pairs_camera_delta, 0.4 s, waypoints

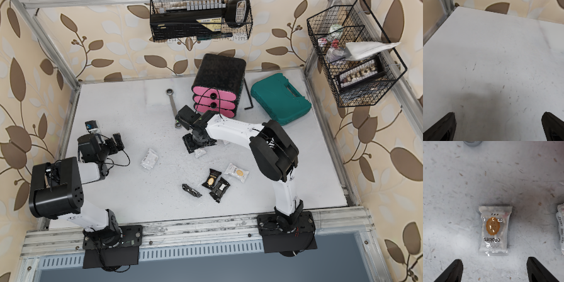R -51 8 1025, -11 22 97, 90 -38 19, 63. L -424 -10 1050, -12 -47 87, 97 -25 0, 90. Camera 969, -1 -50 -87

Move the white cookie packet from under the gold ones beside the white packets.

R: position x=-5 y=+21 z=+58 rotation rx=+0.4 ry=-0.3 rz=+0.2 grip=+1 | L: position x=+0 y=+0 z=+0
